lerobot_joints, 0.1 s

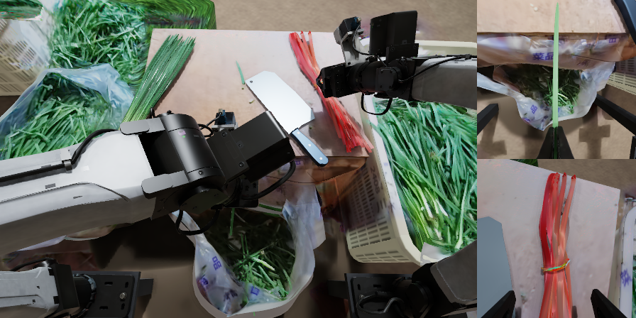R joints 9 108 66 -5 -5 -7, 479 -221 75, 65 20 -74, 30 -95 1, 76. L joints -62 92 70 -53 -8 -61, 180 18 116, 24 -16 -96, -3 -99 15, 5. Camera 40 11 561, 41 0 -91, 1 -100 0
{"right_j1.pos": 8.8, "right_j2.pos": 108.3, "right_j3.pos": 65.8, "right_j4.pos": -5.4, "right_j5.pos": -5.5, "right_j6.pos": -7.2, "right_grip.pos": 80, "left_j1.pos": -62.3, "left_j2.pos": 92.4, "left_j3.pos": 70.0, "left_j4.pos": -53.0, "left_j5.pos": -8.0, "left_j6.pos": -60.6, "left_grip.pos": 5}

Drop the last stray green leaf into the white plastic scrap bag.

{"right_j1.pos": 8.8, "right_j2.pos": 108.3, "right_j3.pos": 65.8, "right_j4.pos": -5.4, "right_j5.pos": -5.5, "right_j6.pos": -7.2, "right_grip.pos": 81, "left_j1.pos": -65.5, "left_j2.pos": 94.0, "left_j3.pos": 74.2, "left_j4.pos": -56.9, "left_j5.pos": 0.8, "left_j6.pos": -75.8, "left_grip.pos": 3}
